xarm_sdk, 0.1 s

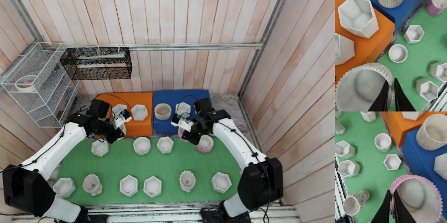R 312 -142 180, 21 50 -84, 91 -41 -1, 10. L 337 153 178, 32 -37 -87, -78 -63 -1, 10. Camera -120 -64 885, 64 -1 -77, -3 -100 -1
right.set_servo_cartesian([312.5, -142.5, 180.3, -179.2, -33.2, 65.6])
right.set_gripper_position(90)
left.set_servo_cartesian([337.2, 152.7, 177.8, -179.2, -29.3, -51.4])
left.set_gripper_position(90)

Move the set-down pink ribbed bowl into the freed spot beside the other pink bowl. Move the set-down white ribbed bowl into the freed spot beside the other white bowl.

right.set_servo_cartesian([331.8, -143.3, 143.9, -179.7, -31.6, 59.4])
right.set_gripper_position(34)
left.set_servo_cartesian([336.4, 154.9, 138.0, -181.0, -26.9, -52.2])
left.set_gripper_position(36)
